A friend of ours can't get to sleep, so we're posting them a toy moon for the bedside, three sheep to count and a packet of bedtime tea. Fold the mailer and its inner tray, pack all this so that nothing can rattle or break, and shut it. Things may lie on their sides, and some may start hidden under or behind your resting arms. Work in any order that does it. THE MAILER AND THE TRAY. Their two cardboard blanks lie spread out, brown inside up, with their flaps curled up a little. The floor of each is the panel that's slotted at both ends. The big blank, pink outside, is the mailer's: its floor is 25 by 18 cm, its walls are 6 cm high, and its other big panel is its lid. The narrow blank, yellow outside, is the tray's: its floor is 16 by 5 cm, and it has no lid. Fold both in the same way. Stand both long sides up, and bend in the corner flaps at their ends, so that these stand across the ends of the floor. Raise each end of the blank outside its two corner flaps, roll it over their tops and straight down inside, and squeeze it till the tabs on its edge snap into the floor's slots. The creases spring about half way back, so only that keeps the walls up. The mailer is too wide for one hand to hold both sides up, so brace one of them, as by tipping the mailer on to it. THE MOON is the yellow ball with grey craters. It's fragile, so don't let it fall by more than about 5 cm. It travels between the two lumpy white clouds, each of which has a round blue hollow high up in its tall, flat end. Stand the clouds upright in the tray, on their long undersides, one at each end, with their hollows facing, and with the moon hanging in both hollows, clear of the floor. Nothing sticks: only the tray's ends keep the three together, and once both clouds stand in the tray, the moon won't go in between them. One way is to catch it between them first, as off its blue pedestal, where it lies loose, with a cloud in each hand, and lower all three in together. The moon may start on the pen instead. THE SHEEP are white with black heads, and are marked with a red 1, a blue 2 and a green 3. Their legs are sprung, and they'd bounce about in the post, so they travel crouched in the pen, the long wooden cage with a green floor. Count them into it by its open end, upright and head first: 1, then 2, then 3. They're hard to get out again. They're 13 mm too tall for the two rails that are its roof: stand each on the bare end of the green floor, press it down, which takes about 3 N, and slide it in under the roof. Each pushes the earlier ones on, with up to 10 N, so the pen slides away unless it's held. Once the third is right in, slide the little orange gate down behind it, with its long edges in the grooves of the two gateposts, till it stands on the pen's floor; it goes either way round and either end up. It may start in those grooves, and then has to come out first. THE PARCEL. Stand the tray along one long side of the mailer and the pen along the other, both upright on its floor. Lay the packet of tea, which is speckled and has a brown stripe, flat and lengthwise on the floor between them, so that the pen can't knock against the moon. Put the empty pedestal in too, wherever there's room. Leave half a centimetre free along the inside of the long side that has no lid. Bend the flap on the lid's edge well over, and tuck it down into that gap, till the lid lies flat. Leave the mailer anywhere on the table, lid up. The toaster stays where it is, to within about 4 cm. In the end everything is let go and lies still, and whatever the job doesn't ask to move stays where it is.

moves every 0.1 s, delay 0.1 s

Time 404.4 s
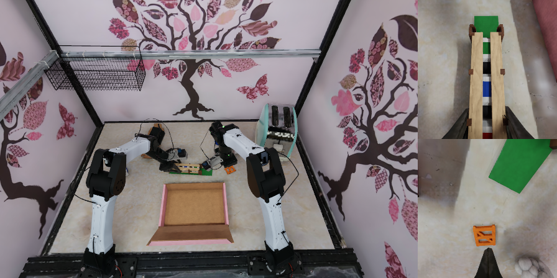C549 R521708388511599507458498591000 L466714389565576497495501400039

R505496497499498496500
R503497498500498497500
R501499499
hold
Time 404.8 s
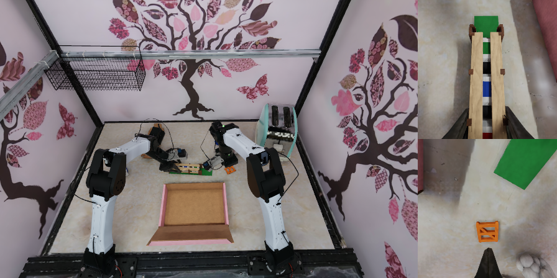C549 R522707388513599507457499590000 L466714389565576497495501400039

hold
hold
R500503499500499499540
R499507498500499500540
R498510498500499500540
